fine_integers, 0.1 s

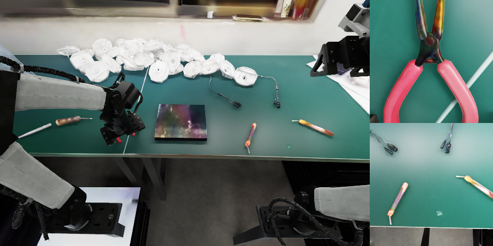R 271 -355 306, 49 -1 -87, -1 -100 0, 94. L 283 243 14, 21 14 -97, 56 -83 0, 94. Camera -88 3 547, 63 2 -78, 2 -100 -1
27079,-35482,30586,30362,-96,7891,9400,28260,24336,1411,-29077,-8984,-3774,9400

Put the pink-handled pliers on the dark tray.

27079,-35482,30587,30362,-96,7892,9400,28442,24687,1113,-29125,-8917,-3754,9400
